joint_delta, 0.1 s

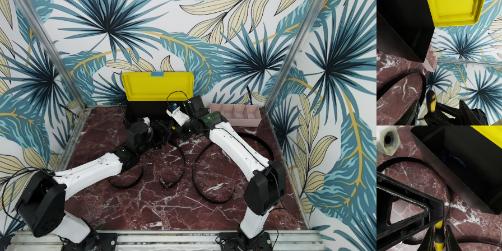R joints 31 100 96 -46 -11 -15, 383 -33 237, 41 50 -76, 77 -64 -1, 13. L joints -37 90 59 17 2 -89, 391 0 248, 75 -61 -26, 20 -17 97, 51. Camera -106 -59 894, 62 -2 -79, -1 -100 2

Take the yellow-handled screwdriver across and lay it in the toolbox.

R500500500500500500487 L497530509512497500496
